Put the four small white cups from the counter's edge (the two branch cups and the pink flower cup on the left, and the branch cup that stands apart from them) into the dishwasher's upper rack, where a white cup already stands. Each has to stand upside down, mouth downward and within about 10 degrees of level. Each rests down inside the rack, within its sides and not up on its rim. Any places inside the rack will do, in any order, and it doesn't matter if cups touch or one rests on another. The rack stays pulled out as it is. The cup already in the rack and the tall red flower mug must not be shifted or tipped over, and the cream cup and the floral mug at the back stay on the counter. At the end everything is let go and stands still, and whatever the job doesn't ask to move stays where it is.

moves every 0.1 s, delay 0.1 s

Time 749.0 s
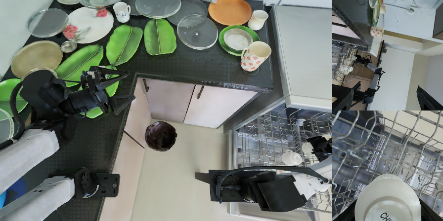C569 R699714276539592509525499403075 L475593306591509539501402521092

R500507507
R500502507
R499501507501499500516
R498501506501499500516
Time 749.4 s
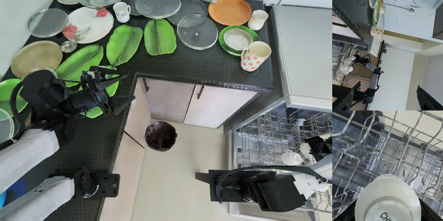C569 R700717276539592509525499403078 L475593306591509539501402521092

R501494507501499501510
R502487507
R506472508
R511457509
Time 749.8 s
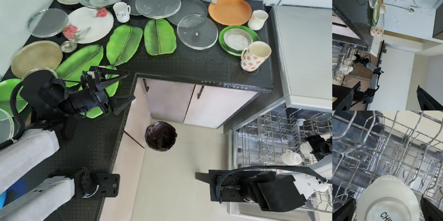C569 R700716276538592509525499403091 L475593306591509539501402521092

R508440502498492501500
R505426495496485502500
R489436481494474505500
R474455470493466509500
